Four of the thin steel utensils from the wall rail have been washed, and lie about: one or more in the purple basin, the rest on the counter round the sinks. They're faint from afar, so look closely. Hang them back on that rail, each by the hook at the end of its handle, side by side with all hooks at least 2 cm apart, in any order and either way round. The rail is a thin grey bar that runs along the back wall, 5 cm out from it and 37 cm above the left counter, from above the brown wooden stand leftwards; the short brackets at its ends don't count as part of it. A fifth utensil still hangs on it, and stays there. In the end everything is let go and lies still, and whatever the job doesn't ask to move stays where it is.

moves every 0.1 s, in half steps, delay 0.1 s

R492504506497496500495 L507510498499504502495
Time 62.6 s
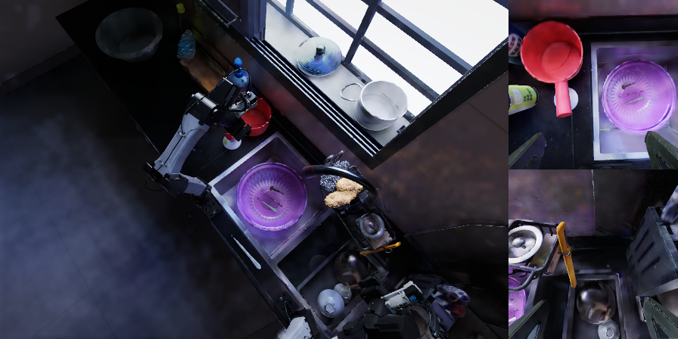C570 R601696230563556554564502423092 L488696365537589528563498423092

R484508510496494502495 L514520499499508502495
R467516519492486503490 L527536497497514503490
R455522524487480502490 L535546496499520504490
R441528531484474500490 L542558491498528506490
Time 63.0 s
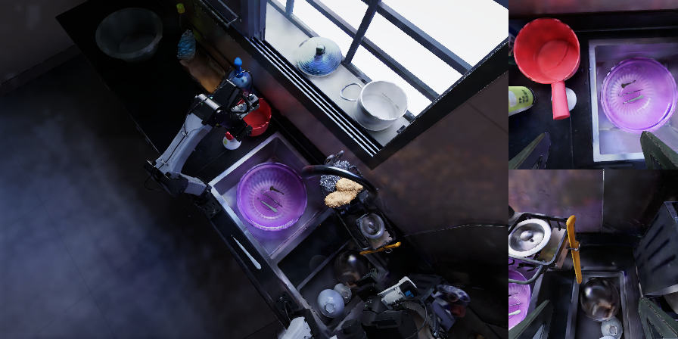C570 R596699234557560556569502428080 L491702364536590525560498420079

R434528533482470500490 L543564490498530506490
R452520522484478497490 L533548489497526503490
R455520519484476497490 L536548486499528502490
R448526521481474497490 L543554484499530502490
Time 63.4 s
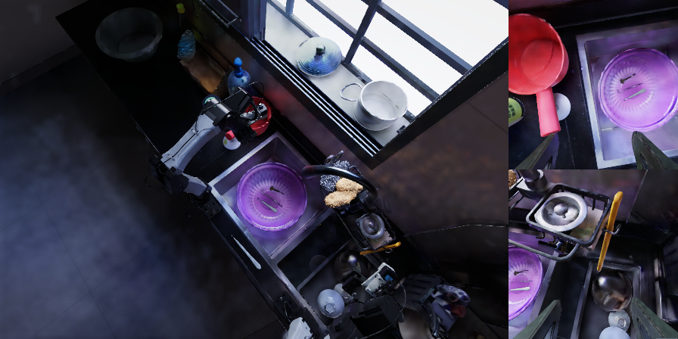C570 R586703240546566560580498440065 L496712364536591519551498414064

R453522517483476498490 L539550483499528502490
R453522517484476497490 L539556483497530503490
R449524519483474498490 L541560483499532502490
R454524516486476498490 L537554482499528502490
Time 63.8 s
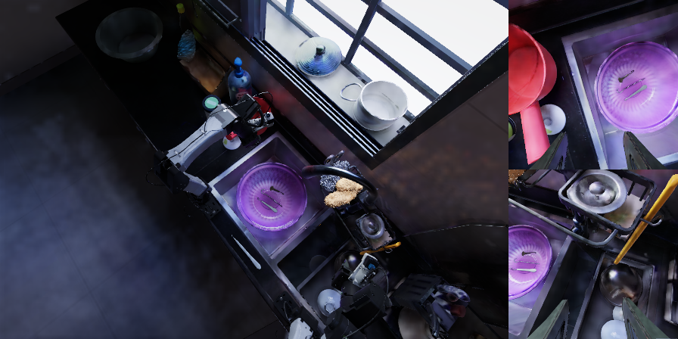C570 R576707244535572560589495454049 L502722362536592514539499408049

R454528516483474498491 L536558481497528503490
R449534516482472500495 L538560480499530502494
R454530513483474498500 L534554482497526500500
R453532512483474498500 L532560478496528502500
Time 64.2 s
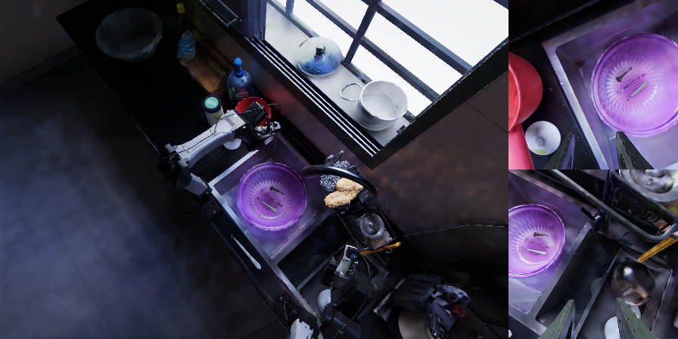C570 R567712248525577559595493469041 L507732359535593508527499404039

R446536514483472498500 L535564478497528500500
R453534512484476500500 L532556478497526500500
R450536509483476498500 L529562475496526502500
R444538510483474498500 L534564476497528500500
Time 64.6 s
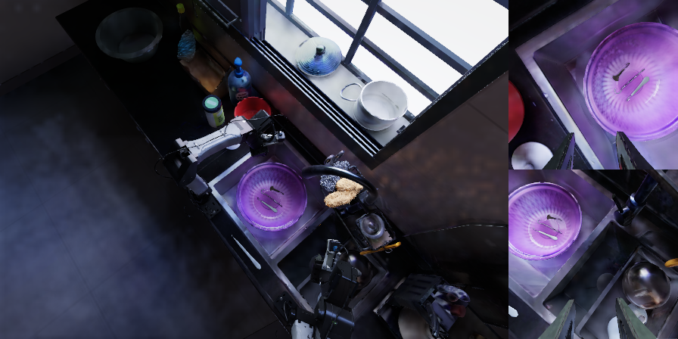C570 R558717250515581556599491486041 L511743357534594504516498401039

R451534508484478500500 L529558475497526500500
R448536505483478501500 L525562471497528500500
R439536506483476501500 L529564470498530499500
R446534504484480500500 L525556471497526500500
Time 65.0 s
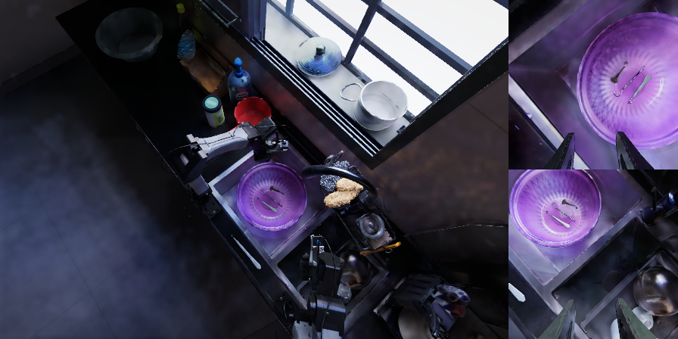C570 R547722252505586550600491504041 L516753354534594500504498400039

R446534501484480500500 L522562466496528502500
R441532501484476500500 L526564467498532499500
R448528499484478500500 L523556467498530499500
R445528500484478500500 L517562462497530500500
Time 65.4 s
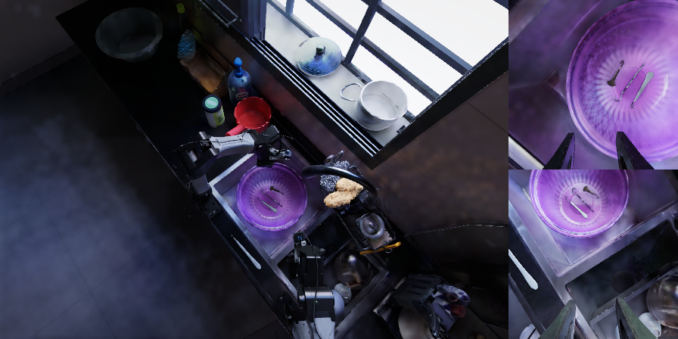C570 R537727253498590543598493520041 L519764350531595495492497400039

R435526499483474498500 L523564462500532497500
R443520498486478498500 L519558463498530499500
R440516498487478497500 L513562461497530500500
R433510500489474498500 L517564462498532499500
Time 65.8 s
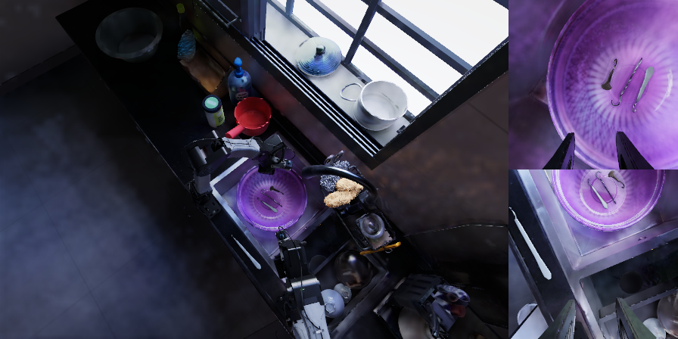C570 R526733252493594533593494535041 L521774346530595492479498402039

R441504504491478498500 L515556465498528499500
R438500504493478499500 L509558465497528500500
R428500504494476500500 L511558469498526496500
R432502505493478502500 L511556469497524497500
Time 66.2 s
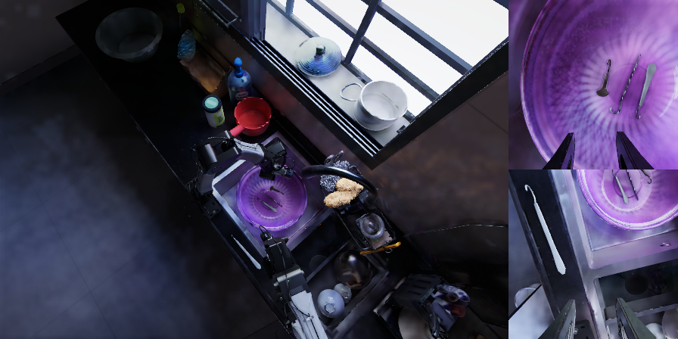C570 R515737250491597523586496550041 L524784342530595489467500405039

R434512503493478502500 L504554471497520500500
R429520502493478502500 L505550476497518497500
R432520502495478503500 L504544480497514497500
R443526501495484503500 L501542480496512499500
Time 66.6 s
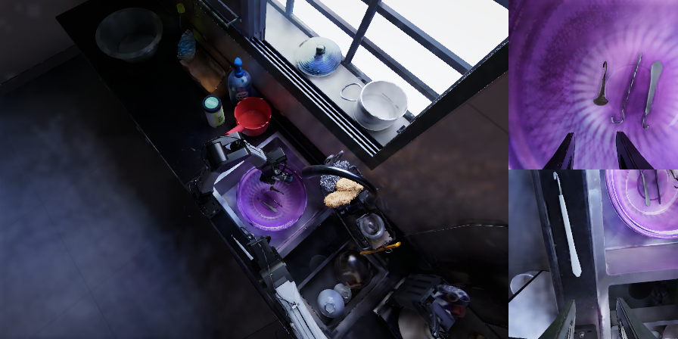C570 R506743249492598515579497561041 L524793340528595487461499408039

R453526502499488504500 L502536483497510497500
R462530498497490503500 L503532484497510497500
R477526493496494502500 L500522484496510499500
R488530489494496500500 L502520486496508499500
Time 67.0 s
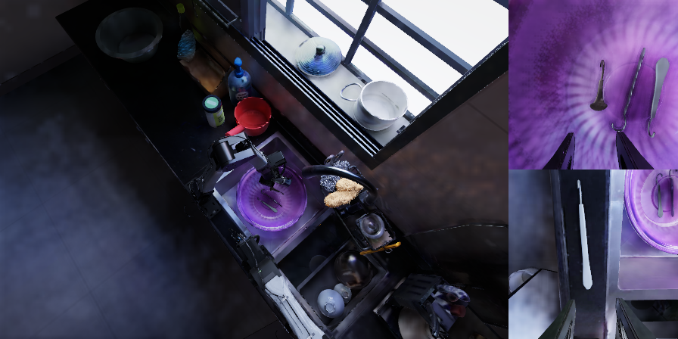C570 R500747249490598515575497566041 L523799339528595486459499409039

R489528491496498502500 L505518488497508497500
R491528492494498500500 L503518487497506497500
R491526492494498500500 L503516487497506497500
R491522492 L503514487497506497500
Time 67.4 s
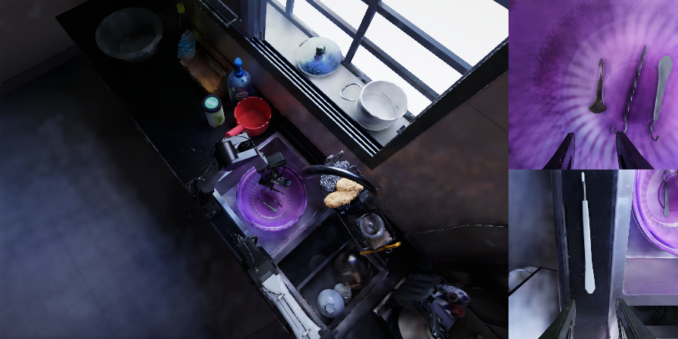C570 R499751249491599514574497567041 L523801338528595486458499409039

R494522492 L502514489497506497500
R495522493 L502516489496506499500
R495520493 L502516489496506499500
R495514493 L504512490497506497500
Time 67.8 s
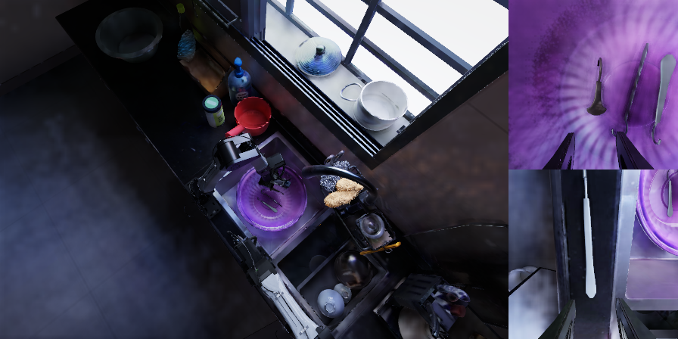C570 R499753249491599514574498567041 L522803338527595486458499409039

R495510493 L508504491498506496500
R494508495 L506502490497506497500
R494506495 L504502490497506497500
R494506495 L505502491497506497500
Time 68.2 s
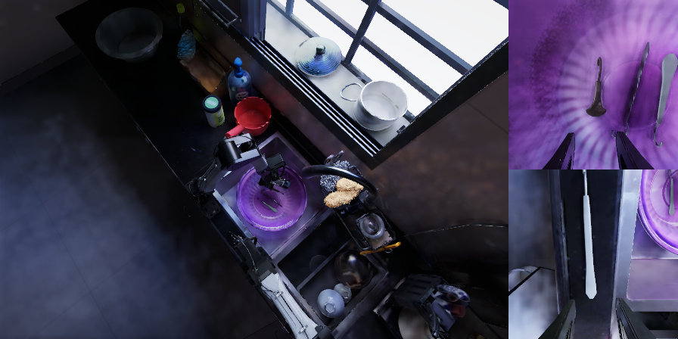C570 R499754248491599514574498567041 L523803338528595486458499409039

R494506495 L505502491497506497500
R494506495 L505502491497506497500
R493504496 L505502491497506497500
R493504496 L505502491497506497500
R494504498 L505502491
R496504499 L505500494
R496504499 L504500498
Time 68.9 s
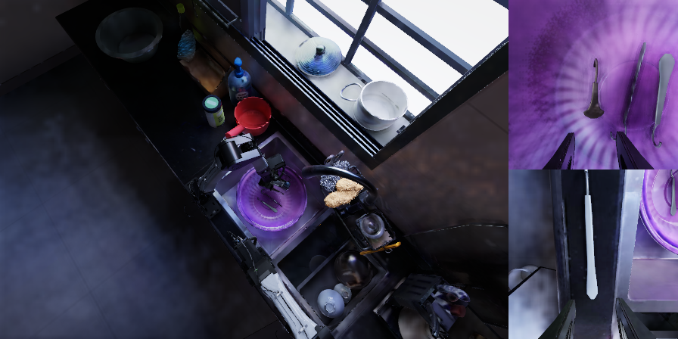C570 R499754248490599513574498567041 L523804337528595485456498410039

R497502497
R497502497
R497502497
R497502497
R497502497
R497502497
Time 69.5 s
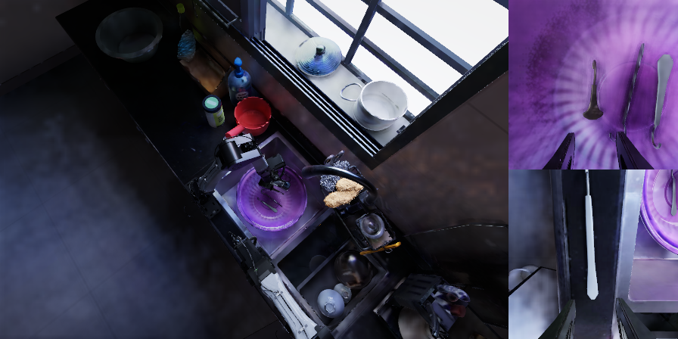C570 R499754248490599513574499567041 L523804337528595484455498411039

hold
hold
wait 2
R499508502 L506504500
R499514502 L507510498
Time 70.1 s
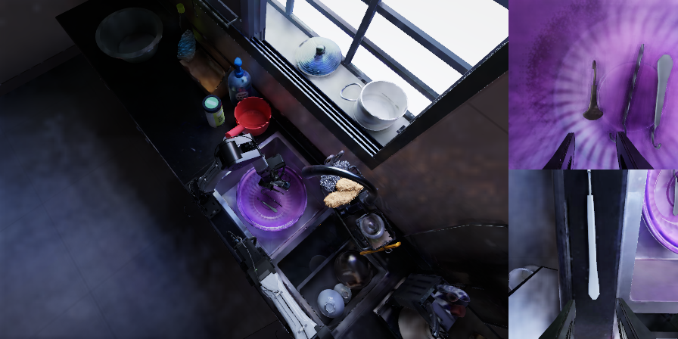C570 R498755248490599513574499567041 L523804337528595484455498411039

R496528502 L511522496500502500500
R496536502 L518528494500504500500
R496546502 L527538494
R496552502498498499500 L532540494501506496500
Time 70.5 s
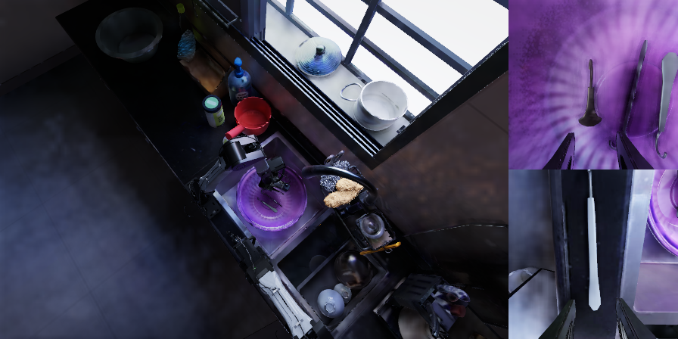C570 R497760249489599513574499567041 L524810335527595483454497411039

R496550502 L528540495
R497546500 L522538496
R500536500 L521530497
R500530500 L520524499
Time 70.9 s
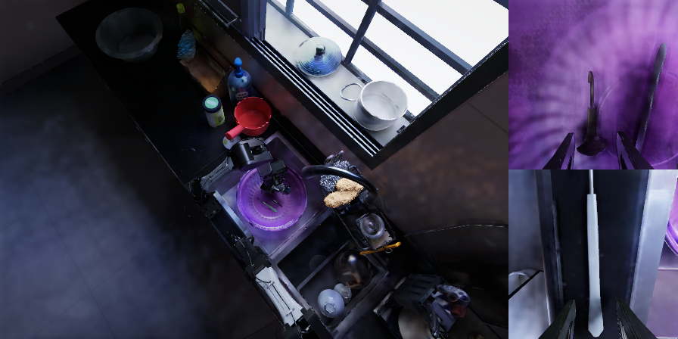C570 R496769249489599513574499568041 L526817334527595483452498412039

R500522500 L518514500
R500516500 L510516501
R503516497 L503514500
R505516497 L499514502
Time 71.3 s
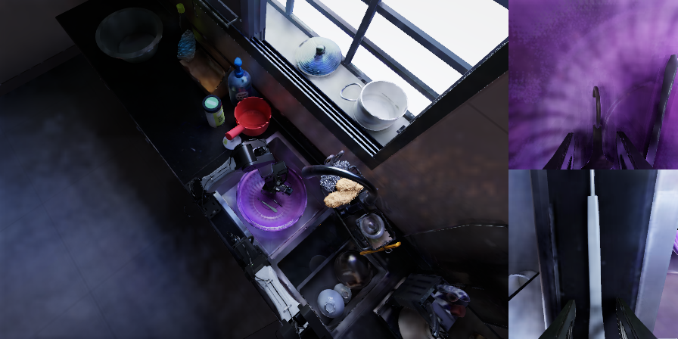C570 R495770250488598514574500568041 L529818334530594482451499413039

R507516495495500496495 L497514500500498506495
R507516495495500496495 L497514500500498506495
R508516494497500495490 L494514500500498506490
R508516494497500495490 L490512499500498506490
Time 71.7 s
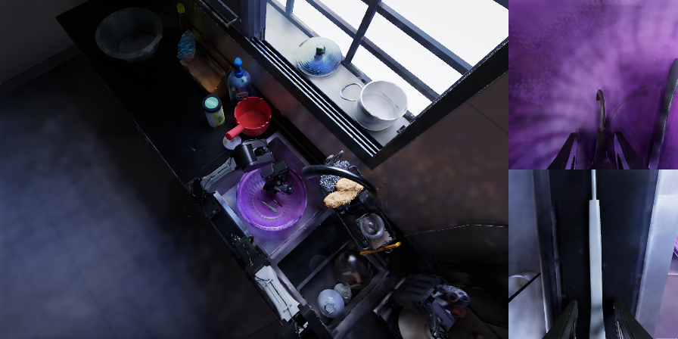C570 R495770250487598514574500568033 L530818335531594482451500413031

R509516492497500495490 L489512498499498507490
R512516492495500493490 L487514497501498508490
R512516492495500493490 L487514497501498508490
R514516491495500493490 L487512497499498507490
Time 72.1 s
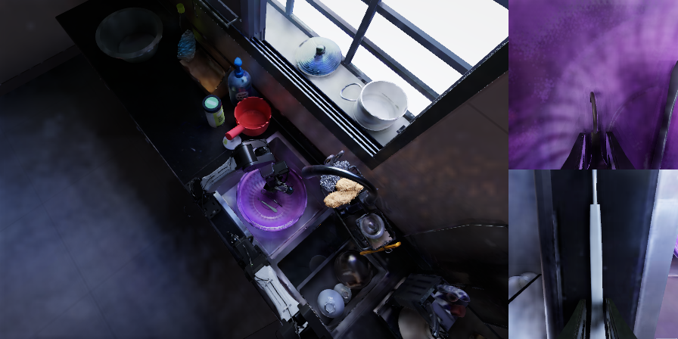C570 R495770251486598514574500568017 L531818335531594483451500413020

R514516491495500493492 L487512497499498507495
R514516491495500493493 L487512497501498508495
R514516491495500493495 L487512497501498508495
R514516491495500493495 L489512498500498506505
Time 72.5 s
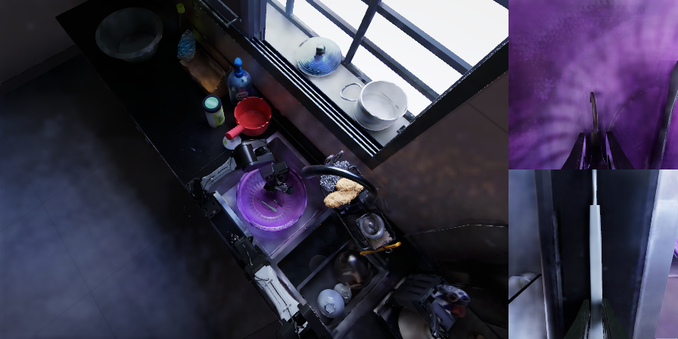C570 R494770251486598514574500568014 L531818335531594483451500413020

R514516491495500493505 L489512498500498506500
R514516491495500493500 L486514495501498508500
R514516491495500493500 L486512495501498508500
R514516491495500493500 L486514495501498508500
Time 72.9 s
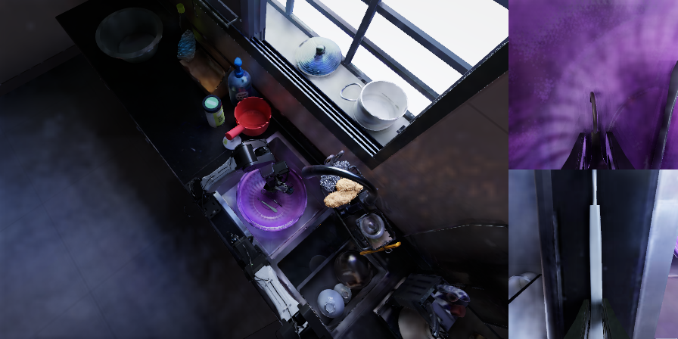C570 R494770251486598514574500568014 L531818335531594483451500413020

R514506491495500493500 L487504497501498508500
R514498491495500493500 L486494498501498508500
R512474492495500493500 L489470498500498506500
R511452494497500495500 L489448498500498506500
R502428507 L497424500
R489410522510500506500 L516406509505498494500
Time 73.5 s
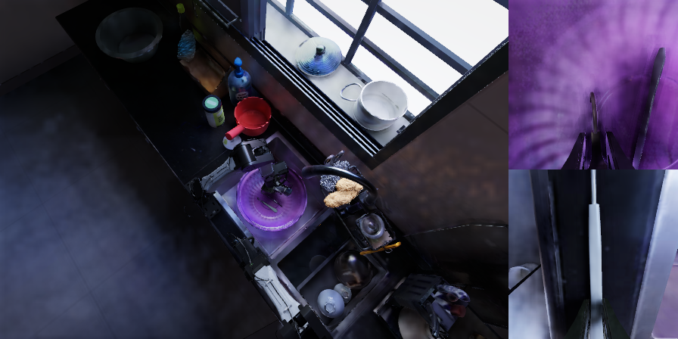C570 R499768245494600505574501568014 L526815333524595480451494413020

R480406533516500509500 L522408511508498491500
R481412531516500509500 L516422509507498492500
R485430527513500509500 L506442505505498497500
R487442524512500508500 L502454504
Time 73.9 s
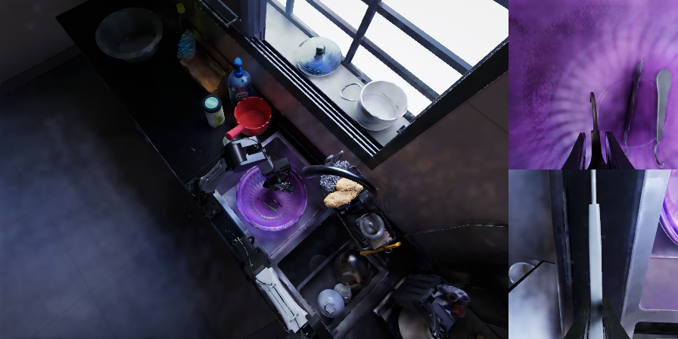C570 R498759247492599507574501568014 L528805334526595481451496413020

R489452522512500508500 L505466504
R489458522512500508500 L505472504505498497500
R489460522512500508500 L503476505
R489462522512500508500 L503476505504496498500
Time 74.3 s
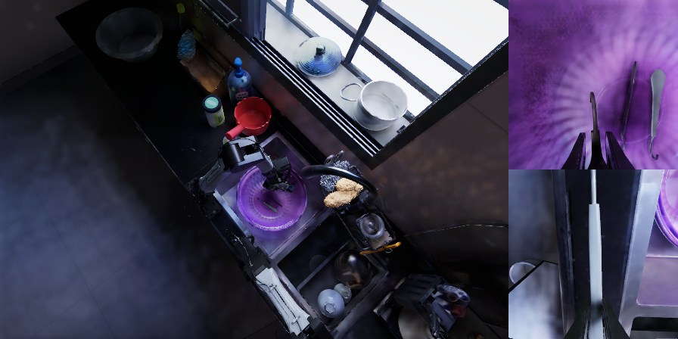C570 R498758247492599507574501568014 L528803333526595481451496413020

R489462522512500508500 L503476505504496498500
R489462522512500508500 L505476507505496497500
R489462522512500508500 L505474507505498497500
R489462522512500508500 L505474507505498497500
R489462522512500508500 L506474508505496497500
R490468518510500506500 L506474508505496497500
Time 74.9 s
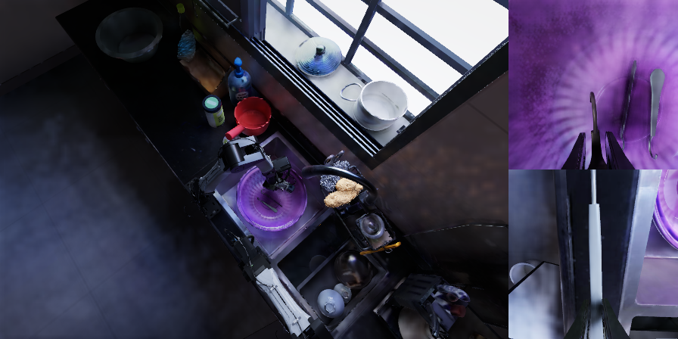C570 R496755248490599509574501568014 L528804333526595480451496413020

R495484509506500502500 L506474508505496497500
R500496503 L506474508505498497500
L505474507505498497500
L506480505504498495500
